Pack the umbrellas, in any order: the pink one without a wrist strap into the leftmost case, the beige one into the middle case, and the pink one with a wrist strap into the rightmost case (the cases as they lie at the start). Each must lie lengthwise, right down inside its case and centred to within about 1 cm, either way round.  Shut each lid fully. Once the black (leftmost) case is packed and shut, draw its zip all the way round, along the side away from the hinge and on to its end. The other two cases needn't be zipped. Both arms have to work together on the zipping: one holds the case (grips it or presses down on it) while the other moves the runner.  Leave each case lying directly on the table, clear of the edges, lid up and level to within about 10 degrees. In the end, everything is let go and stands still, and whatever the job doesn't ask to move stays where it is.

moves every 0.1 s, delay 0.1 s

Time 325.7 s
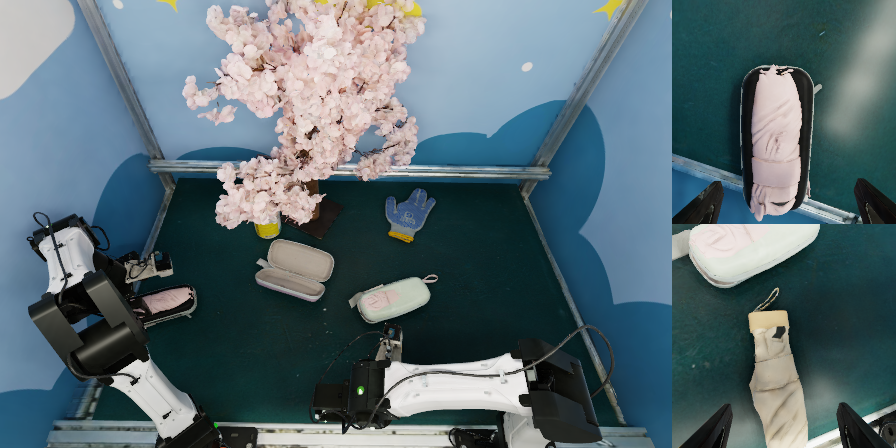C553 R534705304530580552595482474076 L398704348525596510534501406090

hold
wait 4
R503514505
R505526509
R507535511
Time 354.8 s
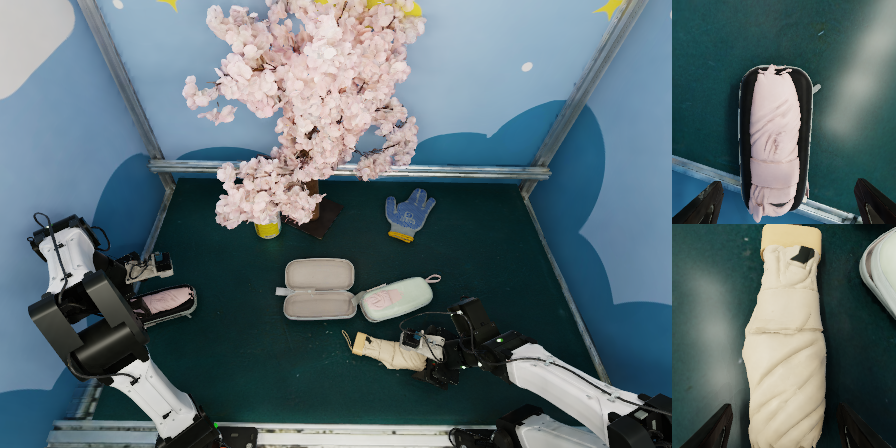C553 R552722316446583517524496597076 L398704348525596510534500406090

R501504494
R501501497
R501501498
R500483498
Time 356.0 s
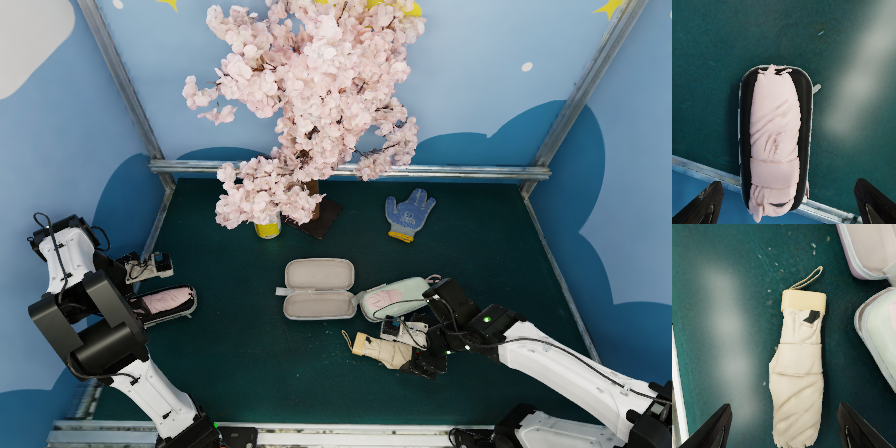C553 R542708316453588510521500598076 L398704348525596510534500406090

R498493508500506493500
R496493507500506494500
R495492507500505494500
R497493507501505495500
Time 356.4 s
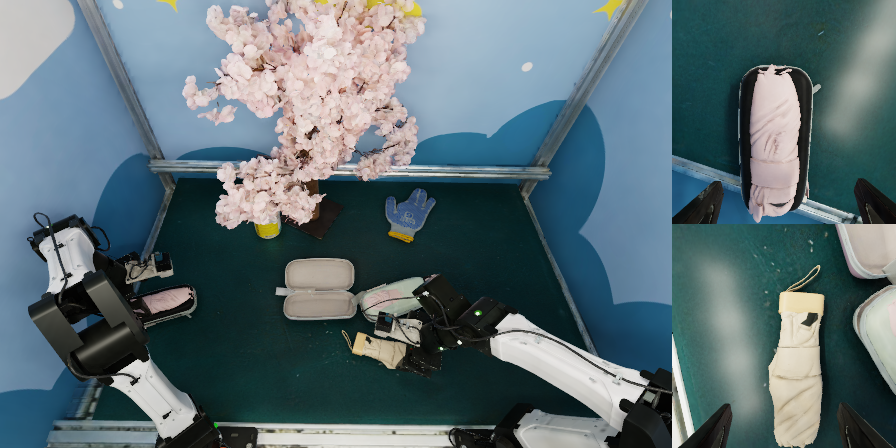C553 R540707317458590509524501597076 L398704348525596510534500406090

R499495506501504496500
R501496505501504496500
R502497505501504497500
R501496505502503497500
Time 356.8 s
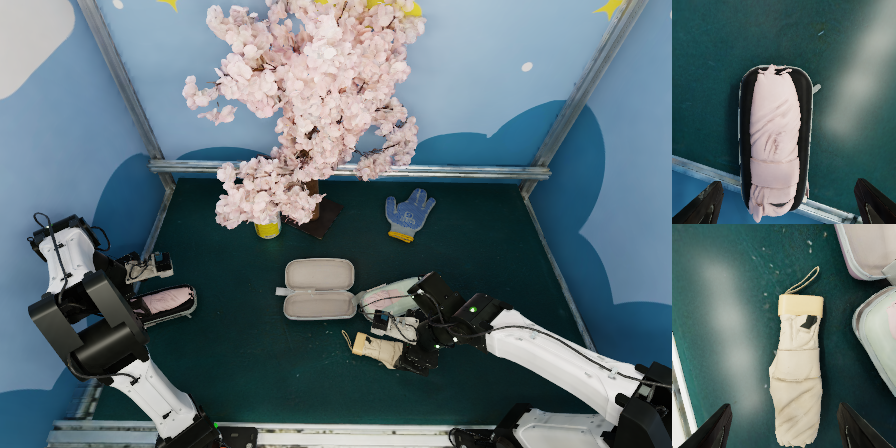C553 R539707317460591508525502597076 L398704348525596510534500406090

R501496505502503498500
R500496505502502498500
R501498504
hold
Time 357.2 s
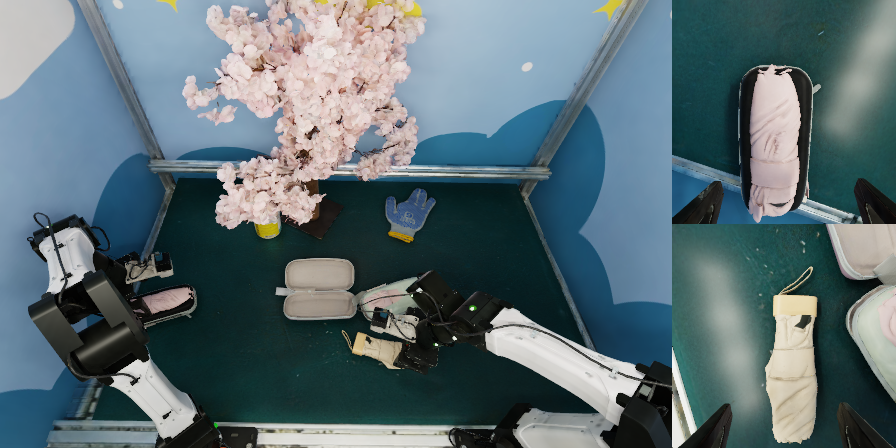C553 R539706318462592510527500596076 L398704348525596510534500406090

hold
hold
hold
hold
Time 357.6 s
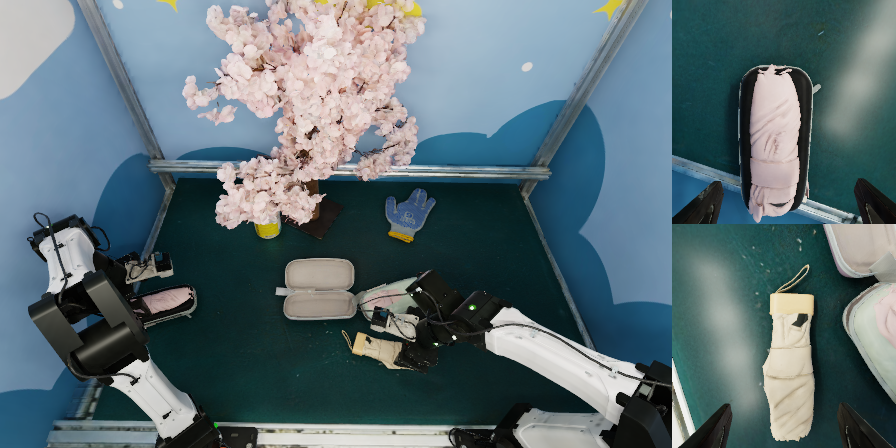C553 R540706319463592511527500596076 L398704348525596510534500406090

R495513504500502501500
R492525508500504501500
R489534510500505501500
R492527508501504501500
R493521507503503502500
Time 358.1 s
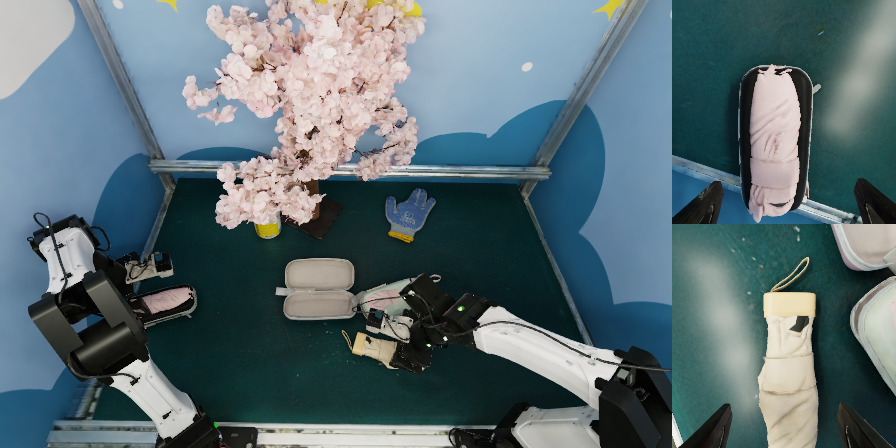C553 R538713320465593510530502595076 L398704348525596510534500406090

R493517507504502503500
R494520505502501502500
R496520503
R496516503
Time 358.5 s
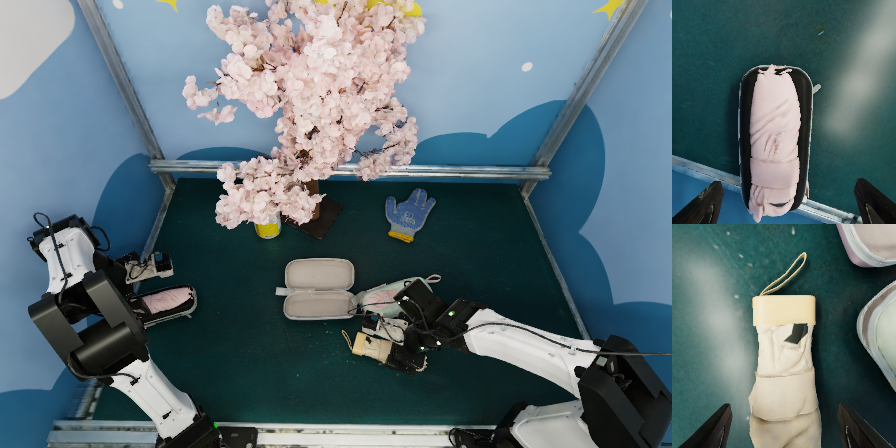C553 R537718321464593511532501595076 L398704348525596510534500406090

R498510502
R499510501
R500511500
R501514499
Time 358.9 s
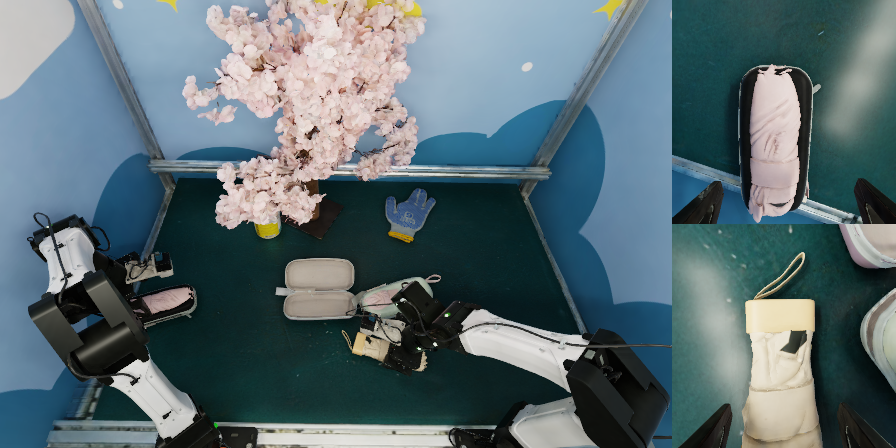C553 R536721322463592512532500595076 L398704348525596510534500406090

R501514499
R501512499
R500509499
R501506499
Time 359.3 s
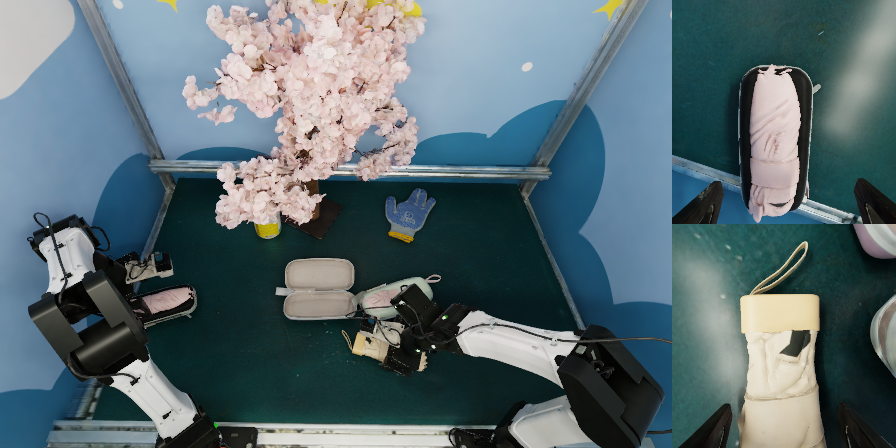C553 R536724322463592512532500595076 L398704348525596510534500406090

R501505499
R502505498
R502506498500500500495
R502505498500500500495
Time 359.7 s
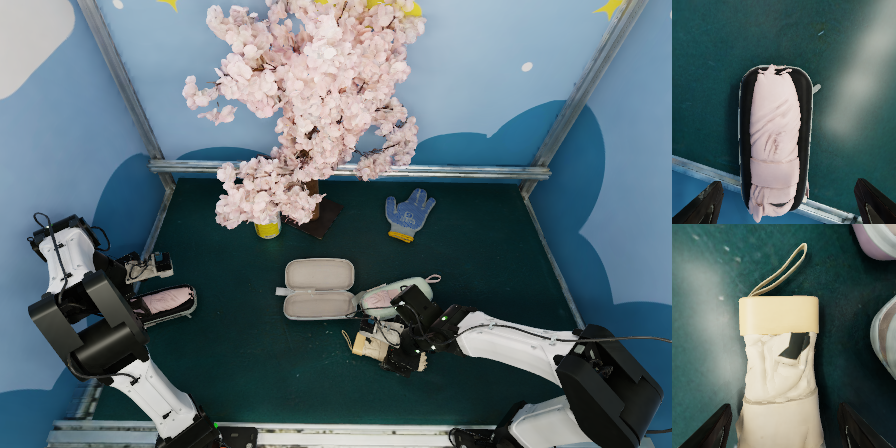C553 R536724322463592513532500595075 L398704348525596510534500406090

R500502500501500500490
R500501500501500500490
R499500501500500500490
R500500500500500500490
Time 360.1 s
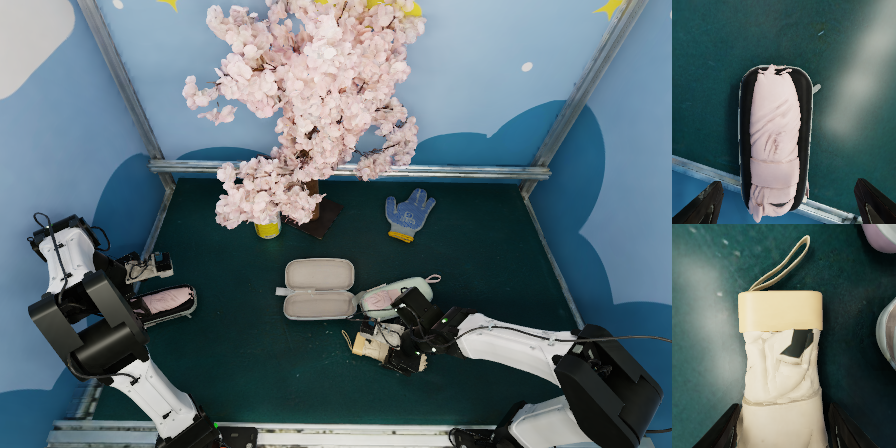C553 R536725322463592513532499595062 L398704348525596510534500406090

R500500500500500500490
R500500500500500500490
R500500500500500500490
R500499500500500500490
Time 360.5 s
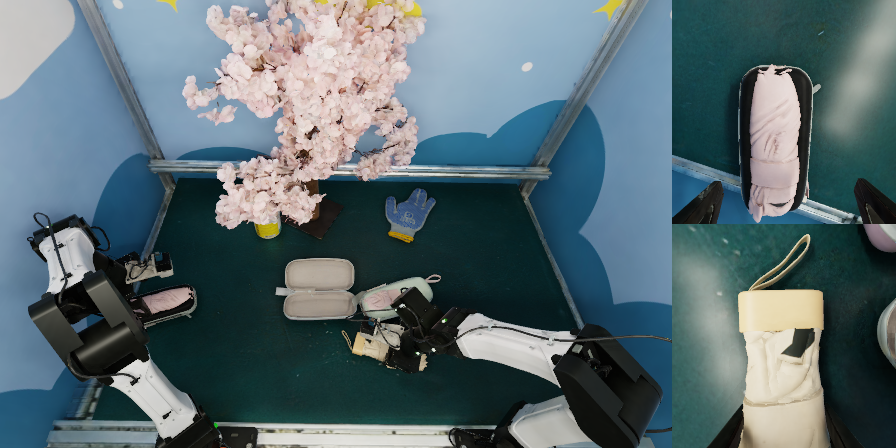C553 R536725322463592513532499595050 L398704348525596510534500406090

R500499500500500500490
R500499500500500500495
R500499500500500500495
R500499500500500500495
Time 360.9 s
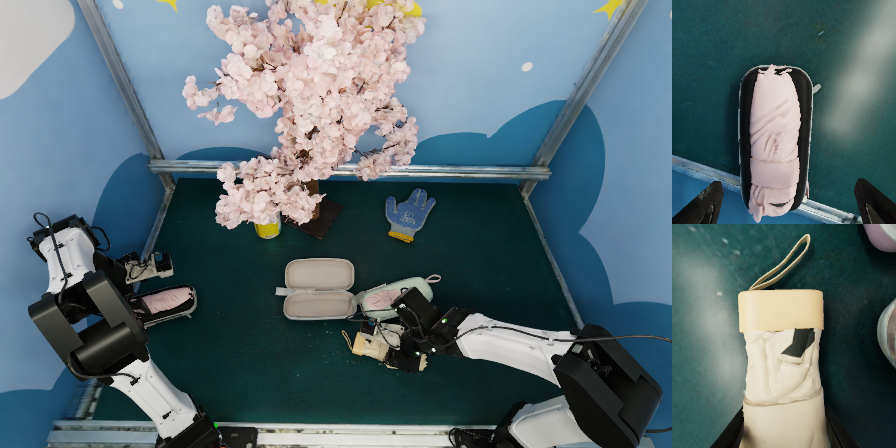C553 R536725322463592513532499595048 L398704348525596510534500406090

R500499500500500500505
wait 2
R497480503
R493461505500498500500
R481448514500495500500
R469441523502492502500
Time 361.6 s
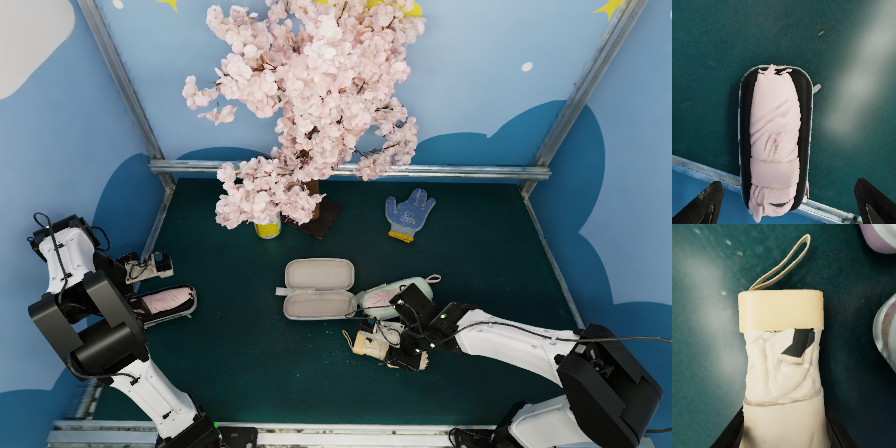C553 R535721322465593511532501595048 L398704348525596510534500406090

R464454524502490502500
R466474520499488500500
R472489512496488498500
R470494513497487499500
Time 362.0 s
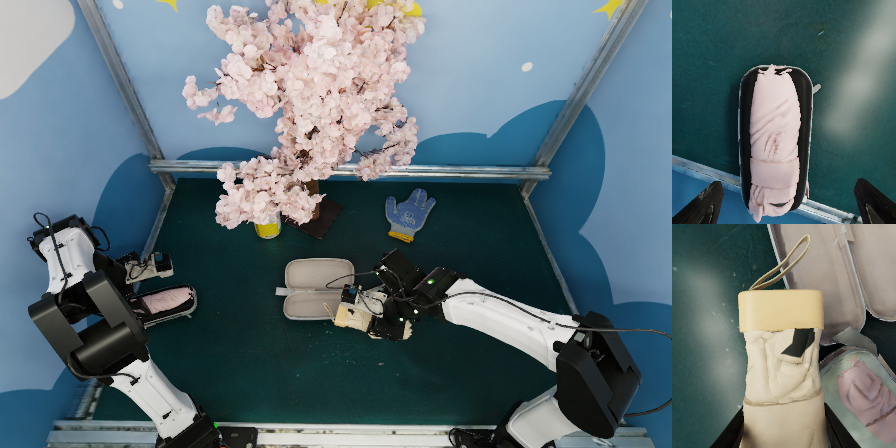C553 R524707333463592512526498597048 L398704348525596510534500406090

R464492517498486501500
R463491518499486503500
R461492519500486503500
R462493517499486503500
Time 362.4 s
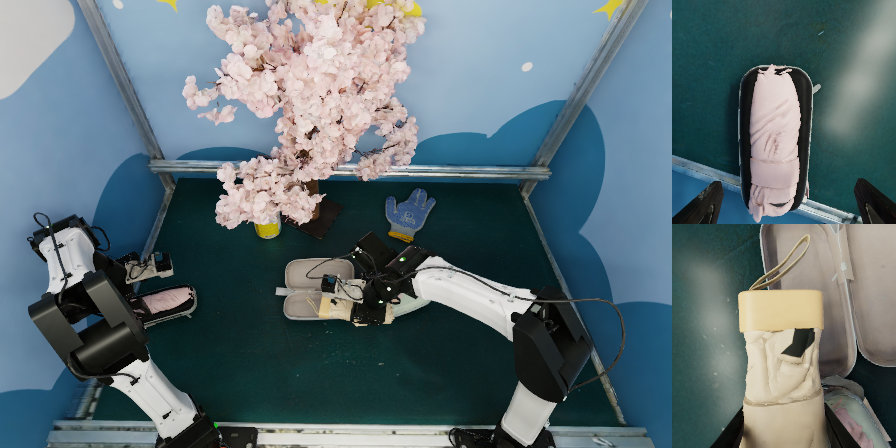C553 R515707340465593507517499599048 L398704348525596510534500406090

R463493515499487503500
R473494508499489503500
R479494505499490503500
R481494503498491503500
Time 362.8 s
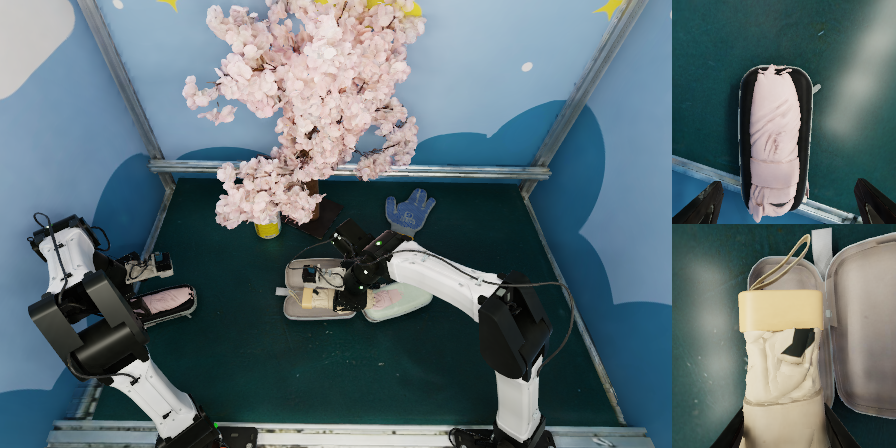C553 R506707347464593504508499600048 L398704348525596510534500406090

R479493506498491504500
R480494504499492504500
R483494502498493503500
R485494500498493503500
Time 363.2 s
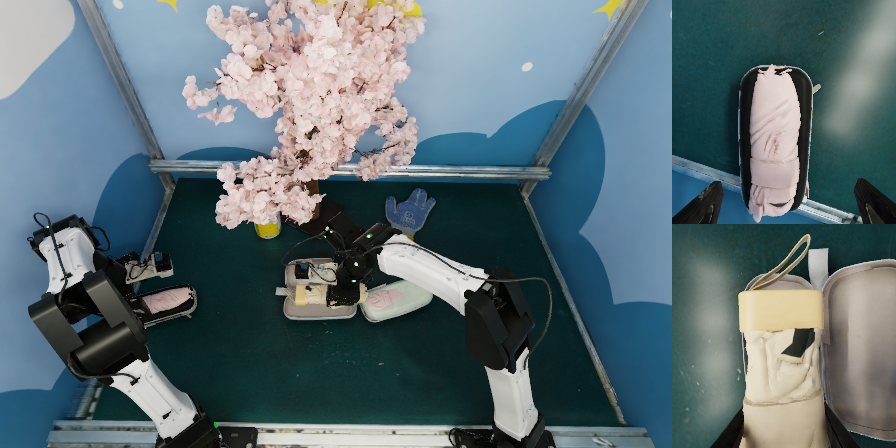C553 R502707350464593502503499600048 L398704348525596510534500406090

R485494501499494503500
R486495500499494503500
R486495500498494503500
R487495501499494503500
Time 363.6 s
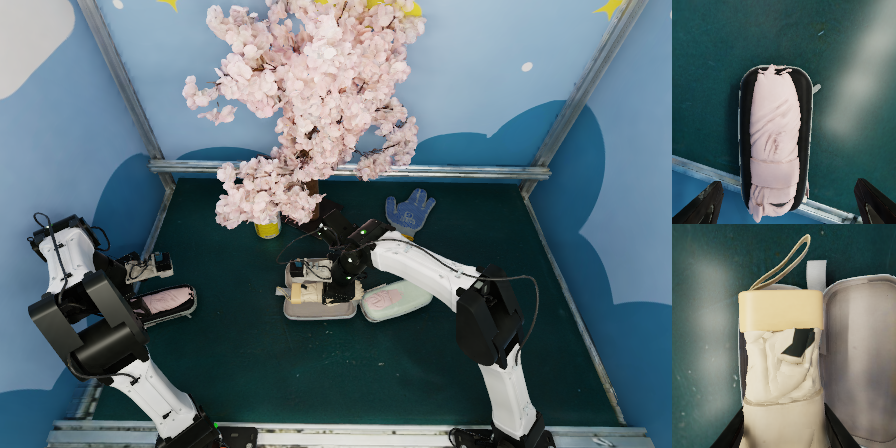C553 R499707351464593501501499600048 L398704348525596510534500406090

R490495499499495504500
R493495497498496503500
R493494496498496503500
R493494497498496504500
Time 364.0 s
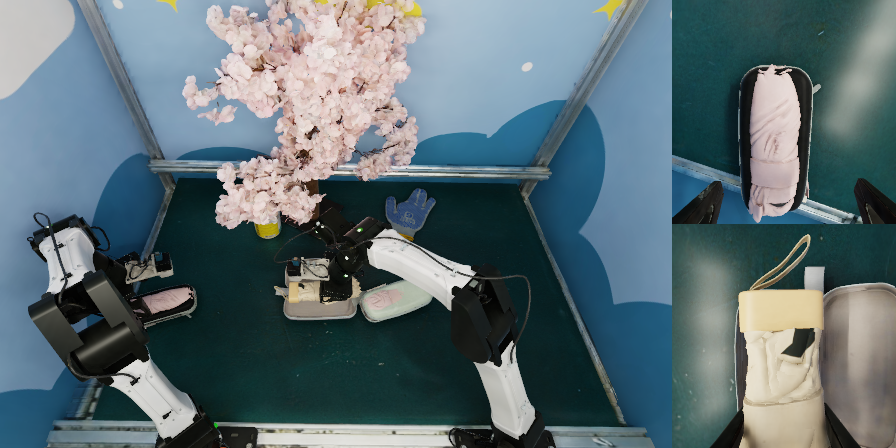C553 R498707352464593500499499600048 L398704348525596510534500406090

R492495497499496504500
R494496498499497503500
R495497499500498502500
R497498499
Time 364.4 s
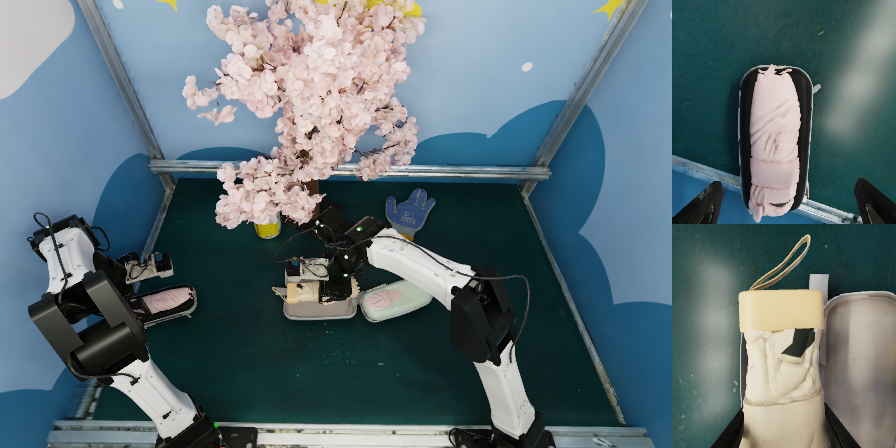C553 R497706351462593498497500600048 L398704348525596510534500406090

hold
hold
hold
hold
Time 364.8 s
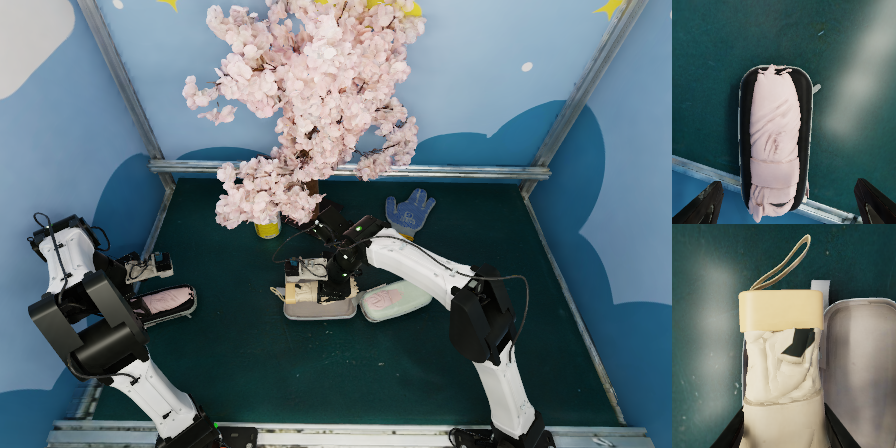C553 R496706351461592498496500600048 L398704348525596510534500406090

R500515501
R499527502
R499529501
R499530501
R498527502
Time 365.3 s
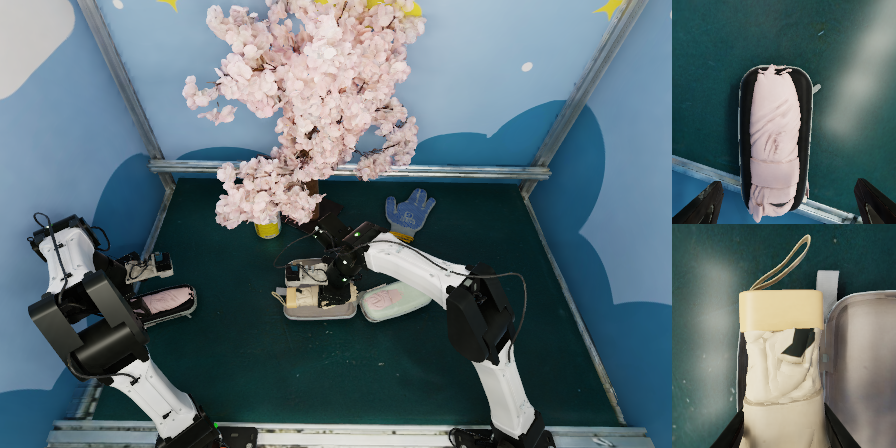C553 R496712351462592497496501600048 L398704348525596510534500406090

R498521503
R498520501
R499519500
R500518498
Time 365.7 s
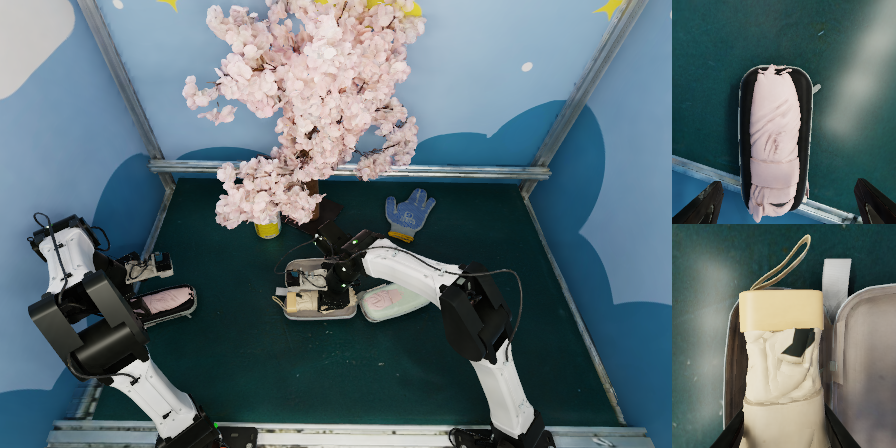C553 R496717351462592498495501600048 L398704348525596510534500406090

R500515498
R500512499
R500512498
R501512498
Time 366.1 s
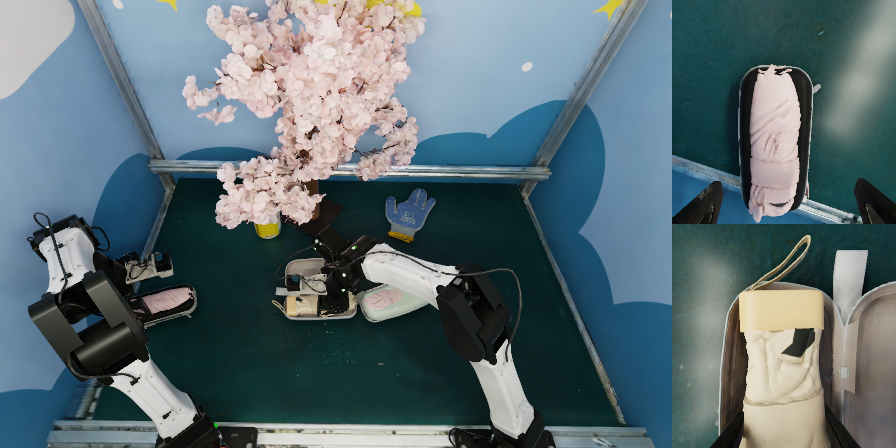C553 R496721350461592498495500600048 L398704348525596510534500406090

R501511497
R501509496
R501508496
R502508495
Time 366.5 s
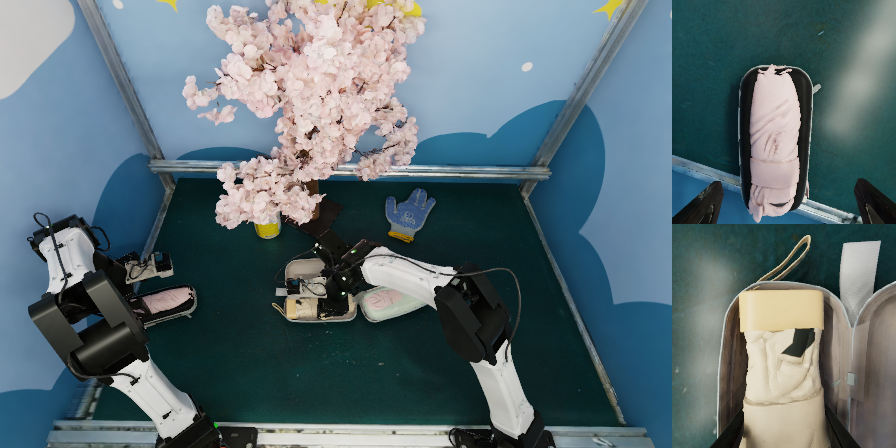C553 R495723349461592498494500600048 L398704348525596510534500406090

R503505497
R503504498
R503503498
R503503498
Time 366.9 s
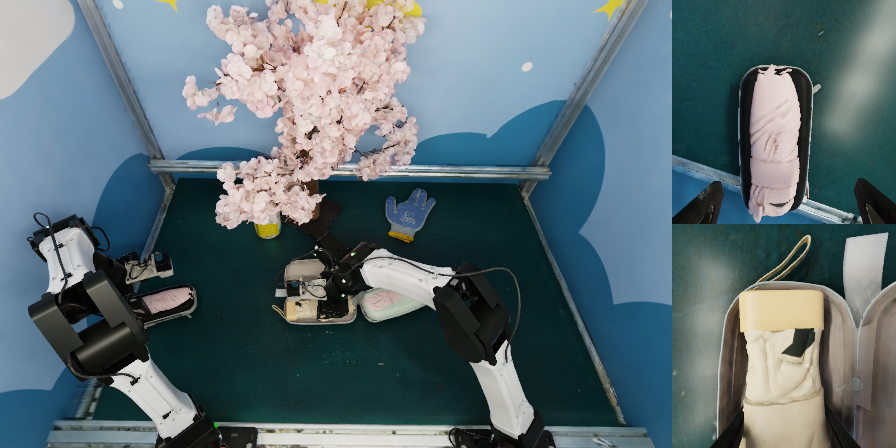C553 R495724349461592498494500600048 L398704348525596510534500406090

R503503498
R503502498
R503502498
R503502498
R503502498
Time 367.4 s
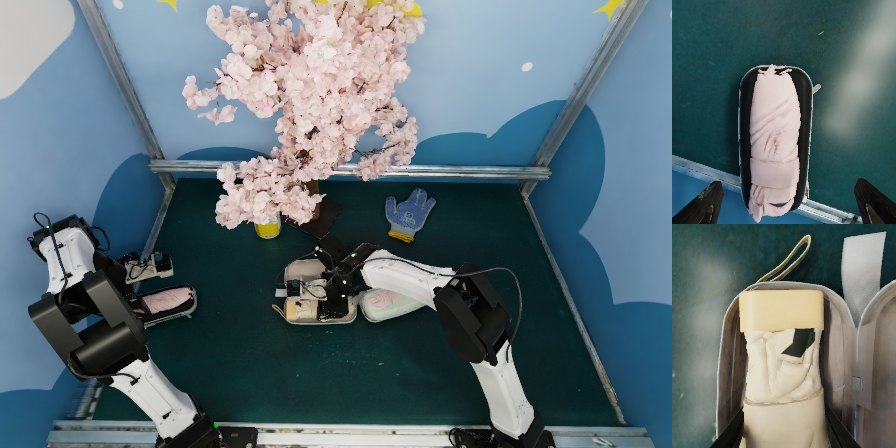C553 R495724349460592499495499600048 L398704348525596510534500406090

R503502498
R503502498
R503502498
R503502498
